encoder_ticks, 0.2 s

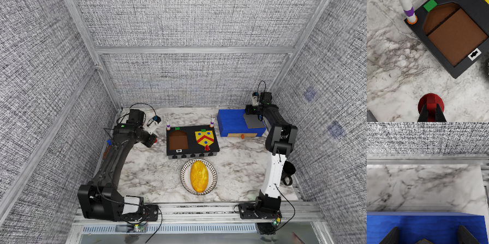R joints -12 139 119 -30 -8 -9, 611 -409 106, 67 0 -74, 0 -100 0, 65. L joints -6 78 74 -61 14 28, 302 232 219, 40 -28 -87, -60 -80 -2, 8. Camera -133 81 889, 63 -1 -77, -1 -100 0
1914,3633,3401,1708,1959,1946,65,1983,2932,2886,1352,2204,2371,8

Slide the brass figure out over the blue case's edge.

1913,3614,3361,1683,1957,1945,66,1983,2932,2886,1352,2204,2371,0
